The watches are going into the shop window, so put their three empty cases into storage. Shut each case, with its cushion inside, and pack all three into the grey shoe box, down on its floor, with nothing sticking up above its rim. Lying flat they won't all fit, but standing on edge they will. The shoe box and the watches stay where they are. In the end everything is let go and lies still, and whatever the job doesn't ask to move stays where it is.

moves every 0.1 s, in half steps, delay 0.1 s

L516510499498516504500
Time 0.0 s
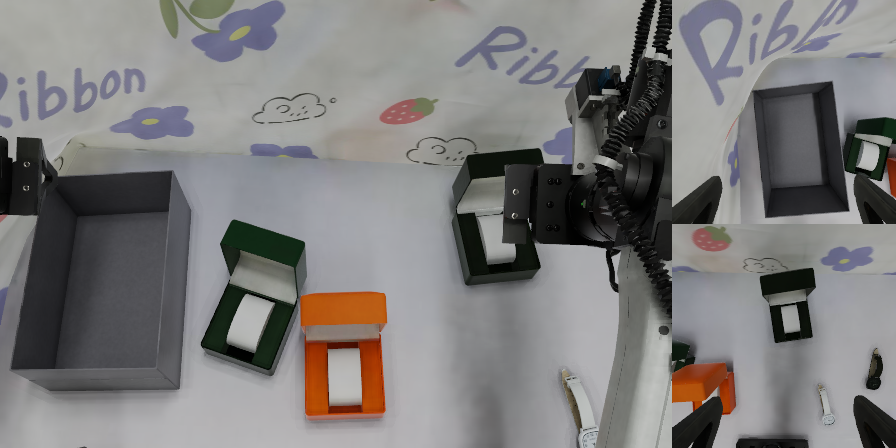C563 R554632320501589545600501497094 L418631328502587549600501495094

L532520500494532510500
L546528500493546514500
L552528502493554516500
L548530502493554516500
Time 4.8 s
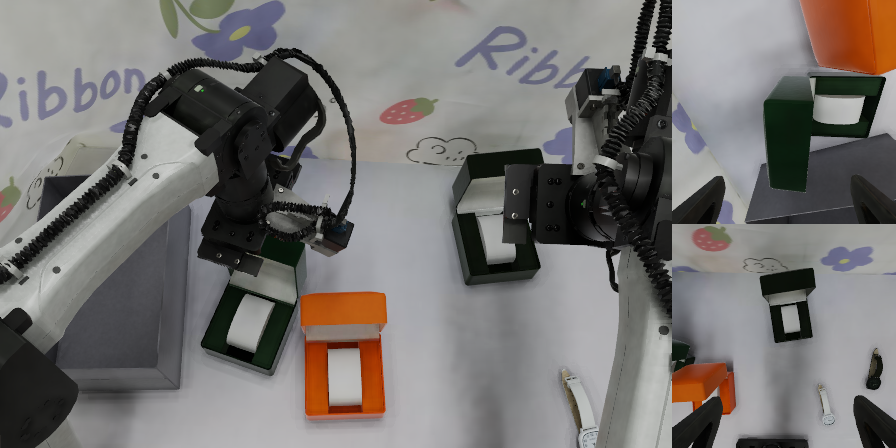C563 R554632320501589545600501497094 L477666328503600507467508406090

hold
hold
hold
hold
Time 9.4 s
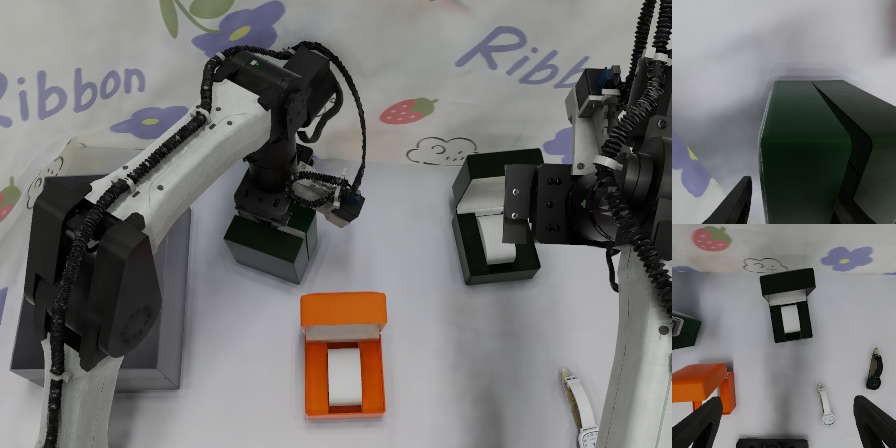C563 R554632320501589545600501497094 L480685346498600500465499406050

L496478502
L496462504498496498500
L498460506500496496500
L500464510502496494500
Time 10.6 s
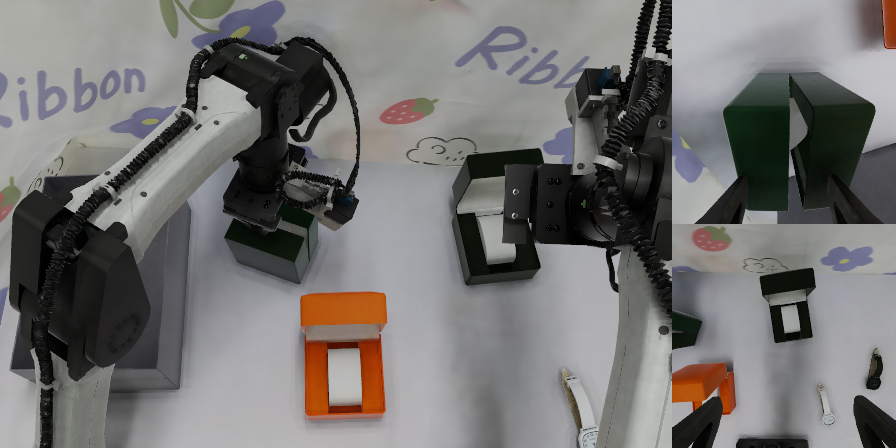C563 R554632320501589545600501497094 L478680343497600498465497406057

L504508510506496492500
L504512508506496494500
L506518510506496492500
L506522510506496492500
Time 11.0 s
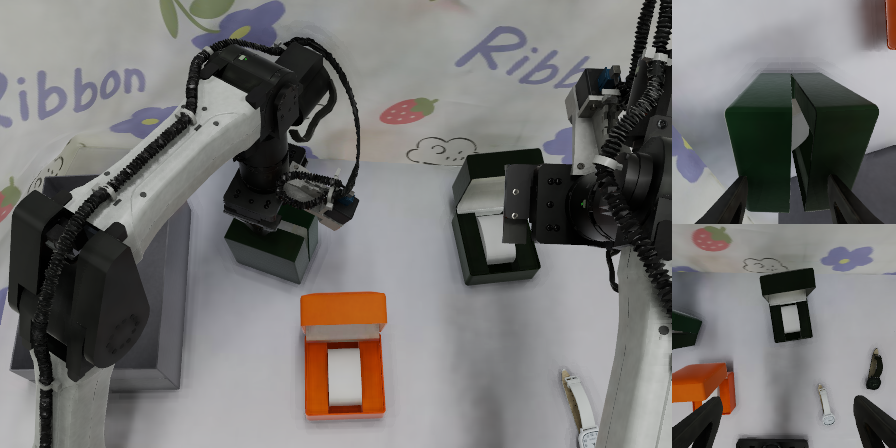C563 R554632320501589545600501497094 L478680343497600499465498406057

L504534510504496494500
L506544508502496494500
L504550506502496496488
L502556504498496496488
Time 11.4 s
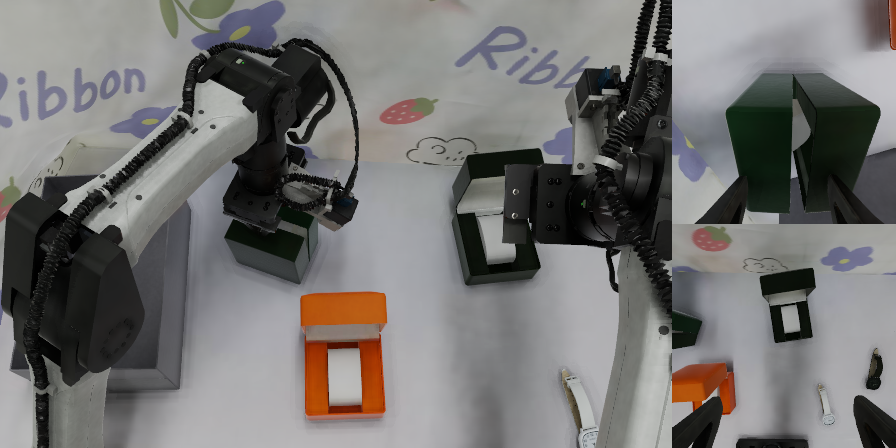C563 R554632320501589545600501497094 L478680343498600501465500406052

L502558502496496498481
L500558500494496498487
L498554496492496500493
L496550496490496502500
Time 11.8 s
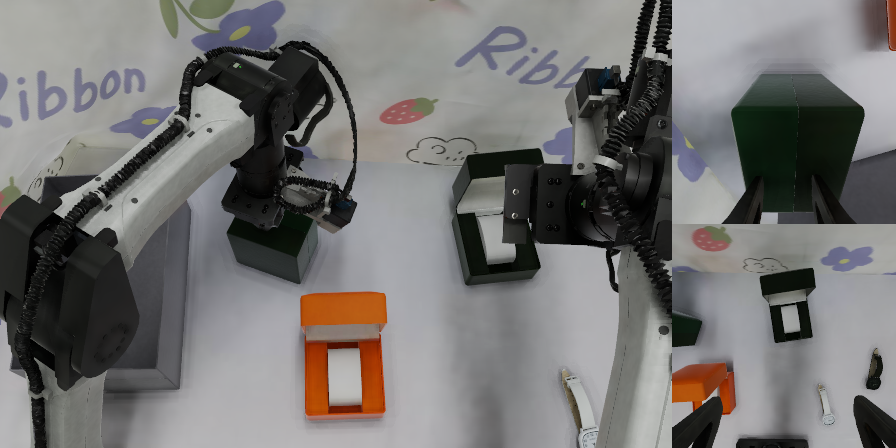C563 R554632320501589545600501497094 L478681342499600501465500406034

L498524498492496502500
L500498500494496500500
L505482512498496498500
L509468520504496496500
L505472514510496494519
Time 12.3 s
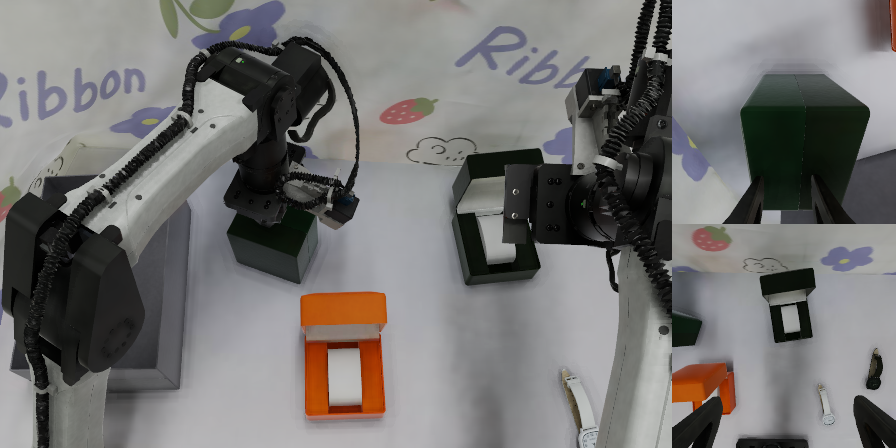C563 R554632320501589545600501497094 L479679344499600501465501406034

L498484502510496494519
L494496496514496493532
L496488500522496491521
L498474506527496487532
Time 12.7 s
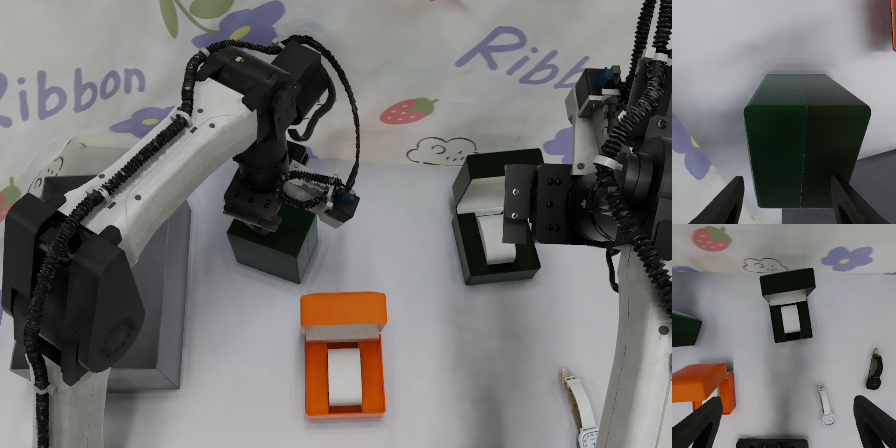C563 R554632320501589545600501497094 L478680343499600501465501406068

L502468510529496485521
L506472510523496487512
L509478512519496489500
L511482514516496491500
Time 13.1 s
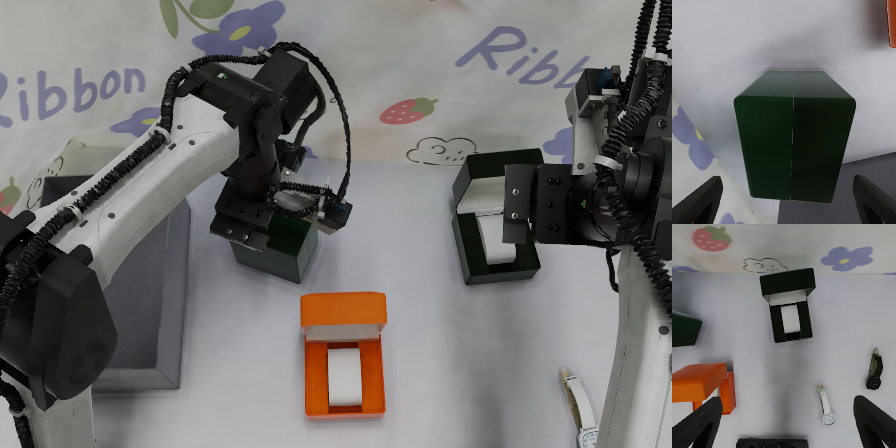C563 R554632320501589545600501497094 L477678342502600508465508407093

L507484512512496493500
L504482510512496493500
L504482510512496493500
L504484508510496494500
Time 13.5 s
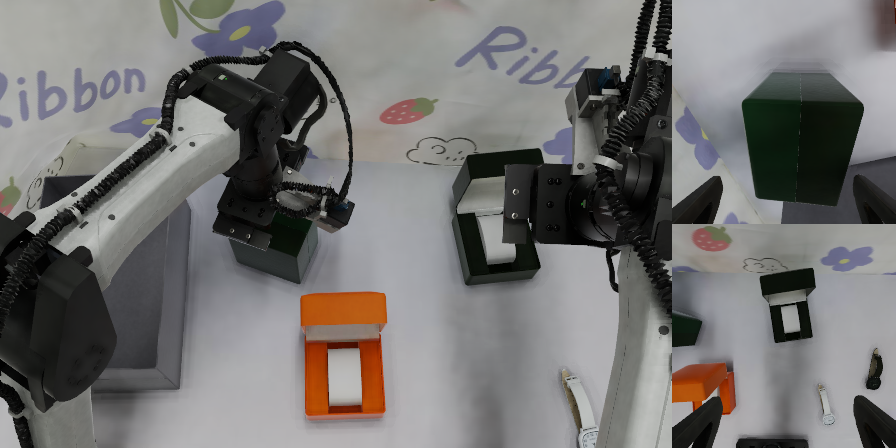C563 R554632320501589545600501497094 L478678343503599510465511407093

L502486506508498496500
L502494504
hold
L500504500
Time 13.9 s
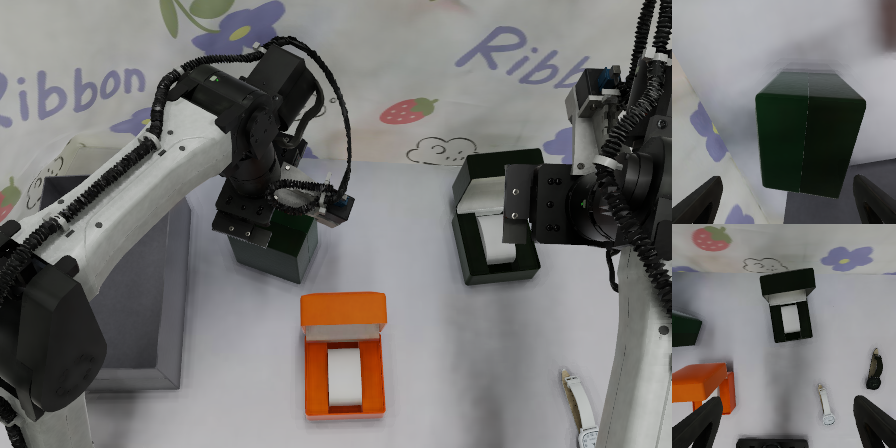C563 R554632320501589545600501497094 L478676343505599514467515407093

hold
hold
L501502488500502500500
L503504478502506498500
L503510480
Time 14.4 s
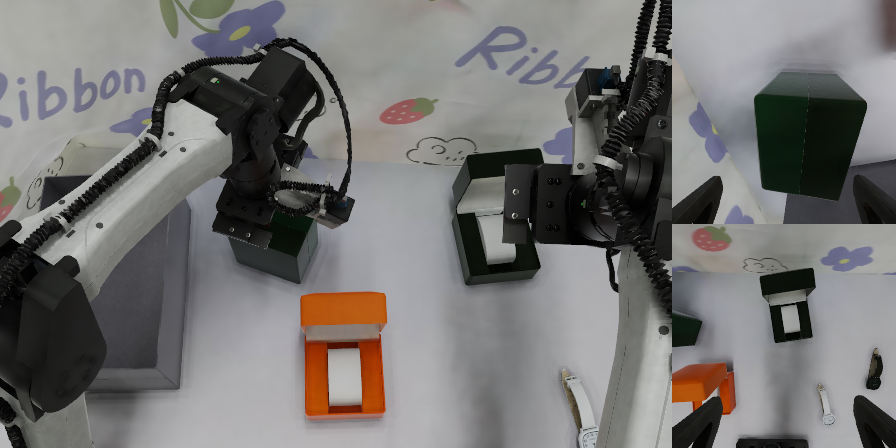C563 R554632320501589545600501497094 L478677342505599514466515407093

L504512490
L504516504502502498500
L502522508
L502522510496502502500
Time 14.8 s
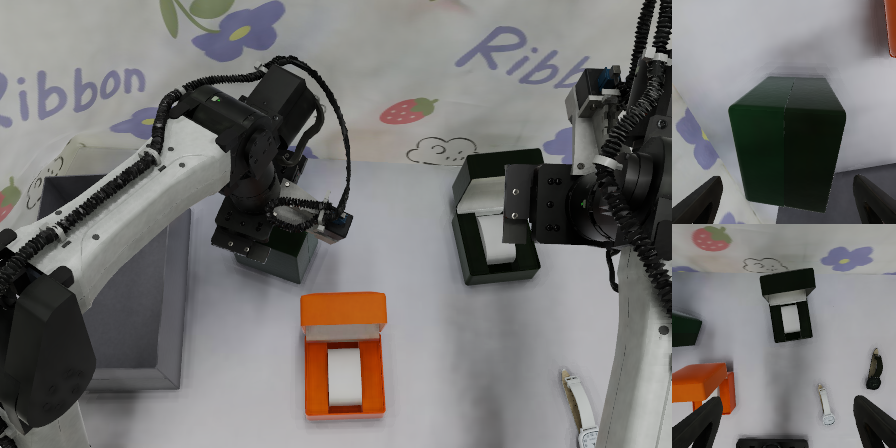C563 R554632320501589545600501497094 L478679340505599514465515407093

L500528510490502504500
L498534504480502507500
L498542502473502511500
L498544496469502512500
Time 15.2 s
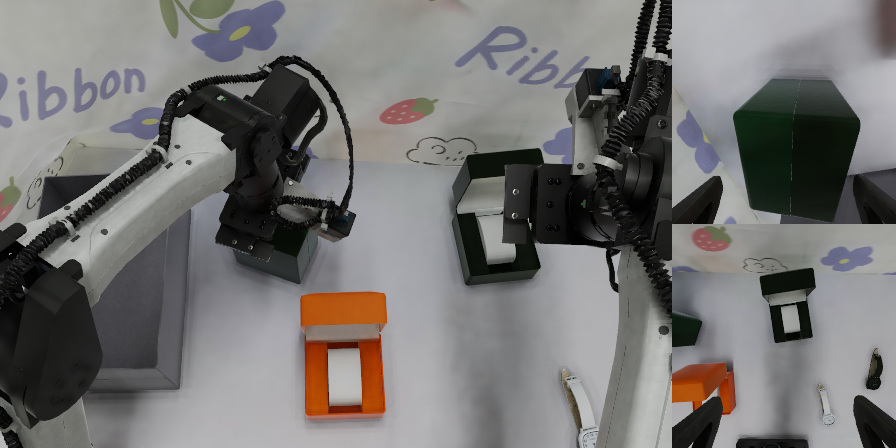C563 R554632320501589545600501497094 L479682342504599513465513407093

L495542488467502512500
L493536486468502510493
L493532488472502507493
L496528492480502503477
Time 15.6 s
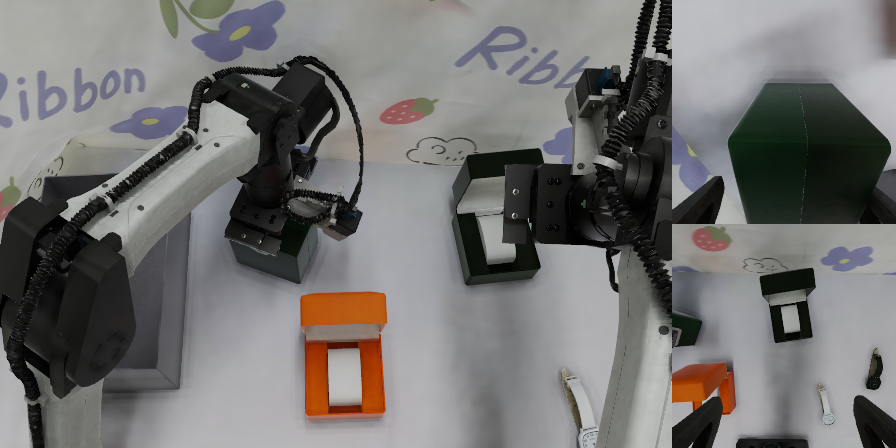C563 R554632320501589545600501497094 L480685342499600505465504407089

L498526498486502501480
L498520498490502498478
L498520496490502498479
L492476492498498494480
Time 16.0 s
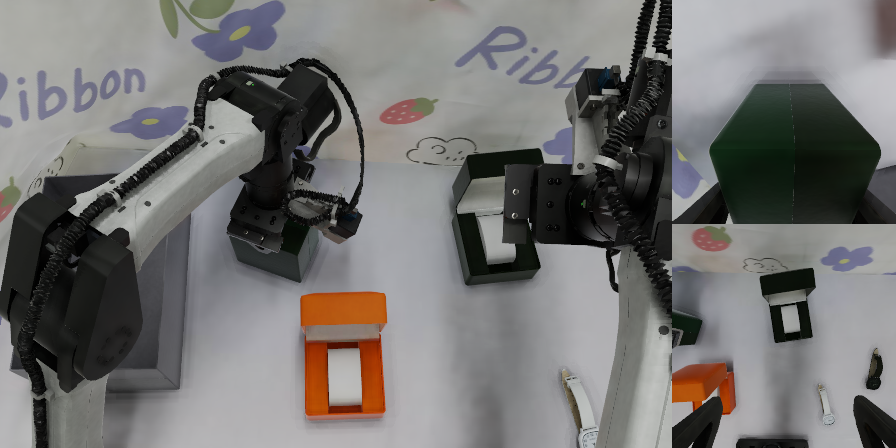C563 R554632320501589545600501497094 L479686341498600502465501406078

L485432489504496490479
L483390489511494485490
L481354487519492483490
L483336489523492481490
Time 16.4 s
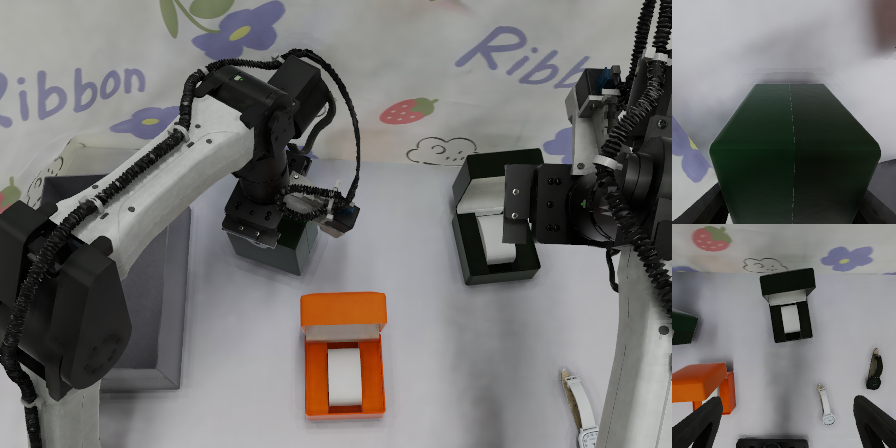C563 R554632320501589545600501497094 L478676342502600508466509406078

L488334495525492479490
L462352494521486483490
L433370489519482485490
L409410486510476494490
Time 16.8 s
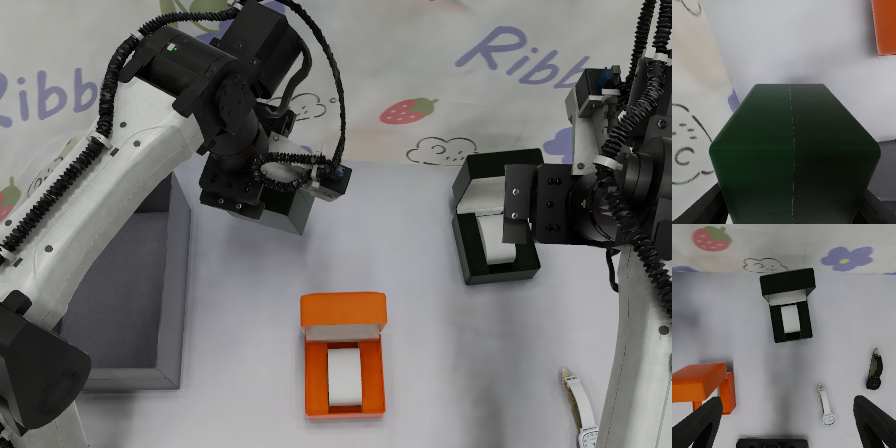C563 R554632320501589545600501497094 L477656343510597523471525408078

L401438487504474498490
L409462490500476500490
L410480492498478502490
L405490491498478504490
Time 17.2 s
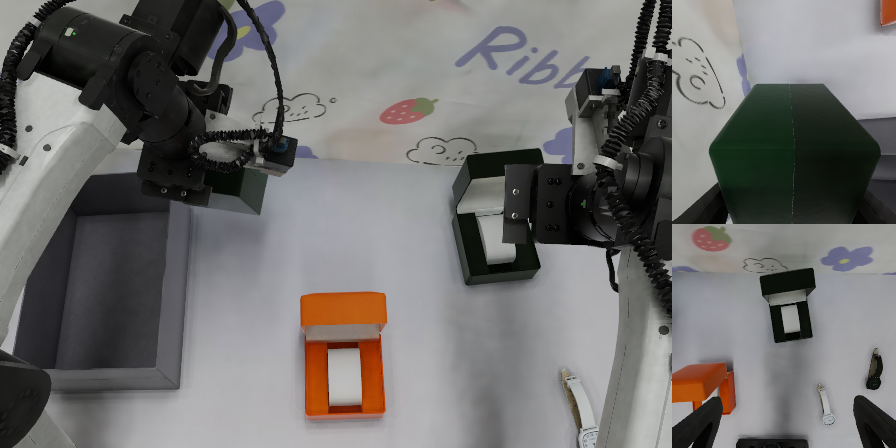C563 R554632320501589545600501497094 L461646342509596528485529405078

L403494487496478504490
L403496487496480504490
L405498487496482504490
L413502486496486506490
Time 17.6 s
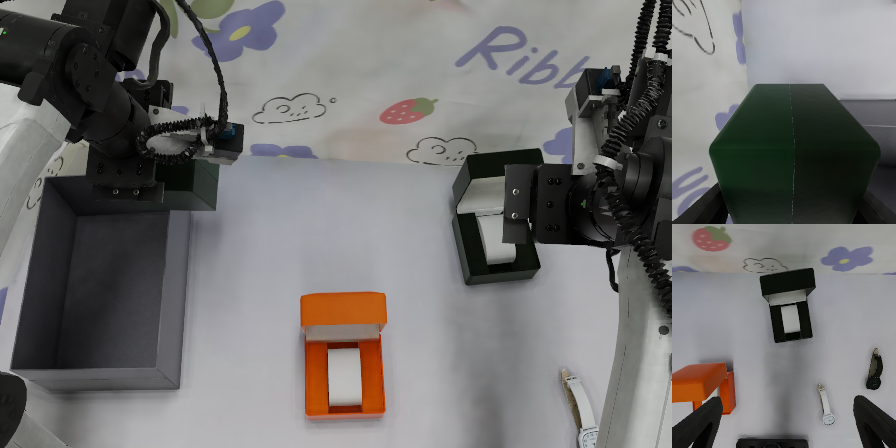C563 R554632320501589545600501497094 L448646342504596527497527404078

L427508485494492504490
L441510489494498504490
L451510490494500502490
L464506492
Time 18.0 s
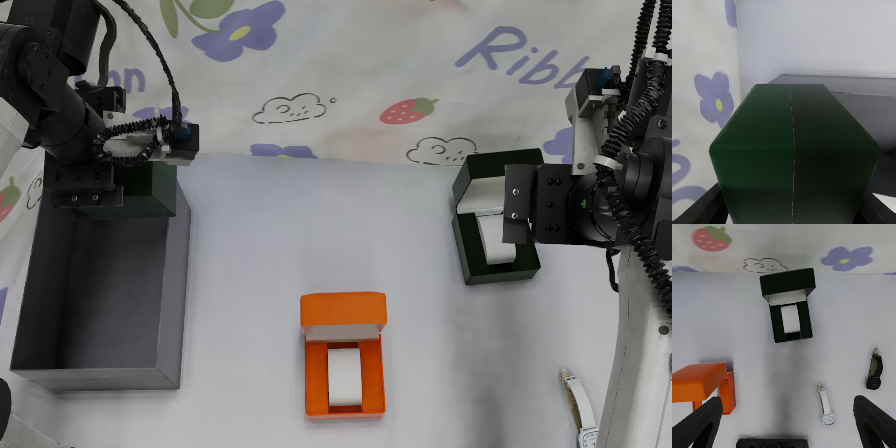C563 R554632320501589545600501497094 L436649340500597524504524403078

L472504493496504500490
L478504493
L480504493498504500490
L482506493
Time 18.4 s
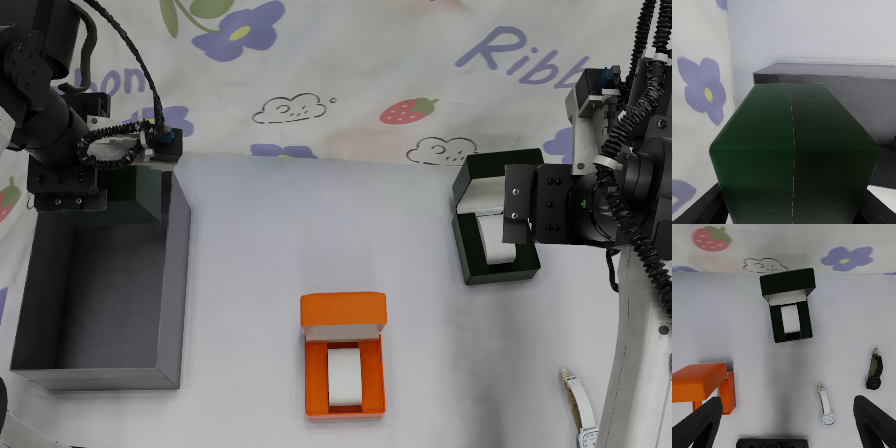C563 R554632320501589545600501497094 L431651339498598521505521402078

L488498497
L488496501502502498490
L486496501
L484498501502502498490
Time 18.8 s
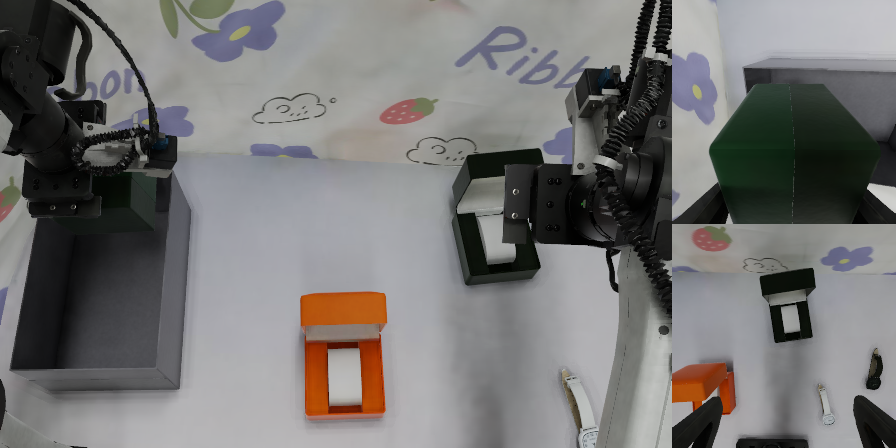C563 R554632320501589545600501497094 L430653339498598519505519402078

L488496501
L494492504
L498492504
L498492504
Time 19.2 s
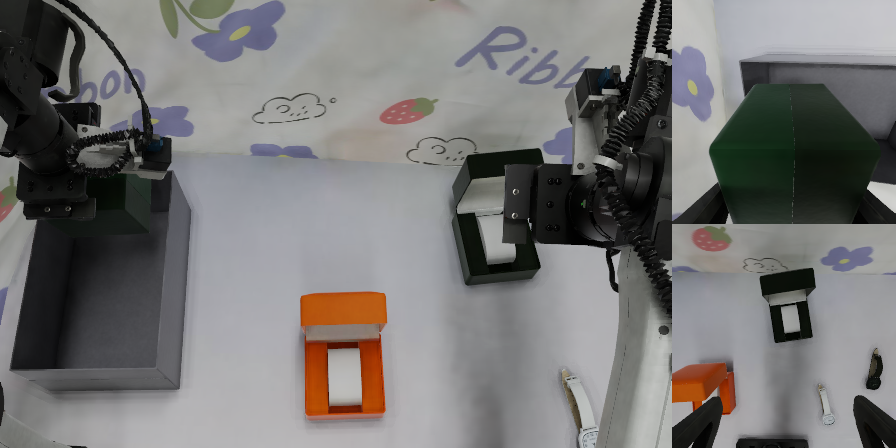C563 R554632320501589545600501497094 L429653338497598518505518402078

L498492504
L498492504
L498492504
L502492504
L504492504
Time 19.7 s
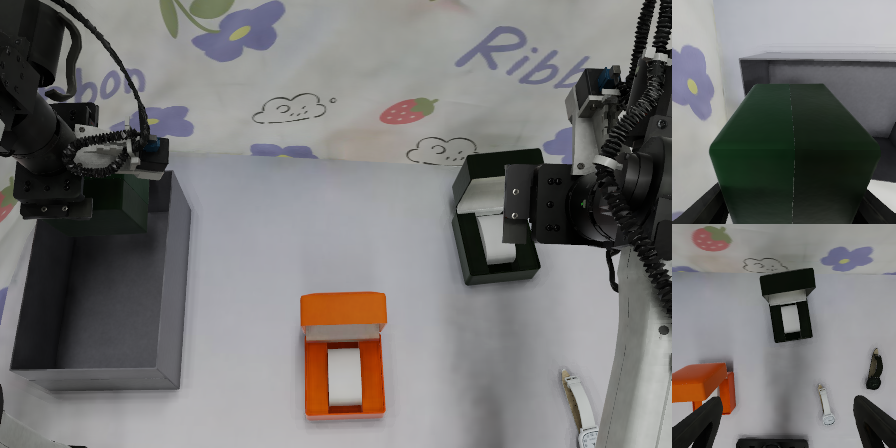C563 R554632320501589545600501497094 L428653338497598519504519402078

L504494504
L502494504
L502496502
L500496502
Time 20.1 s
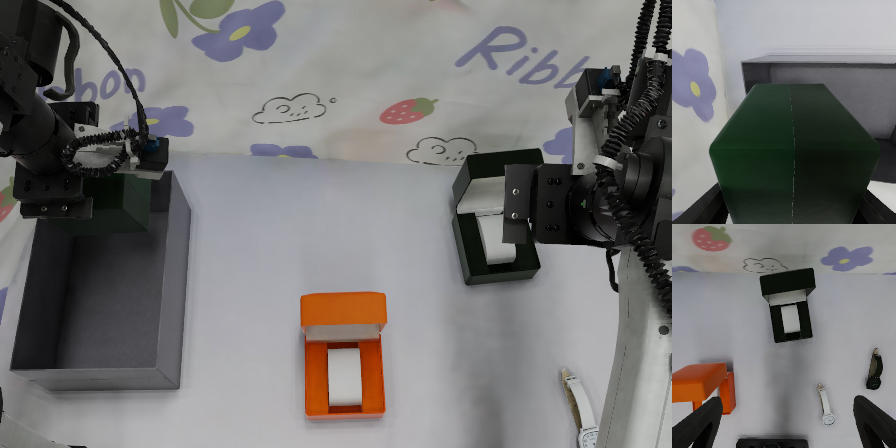C563 R554632320501589545600501497094 L428653338499598519504519402078

L500496502
L500496502
hold
hold
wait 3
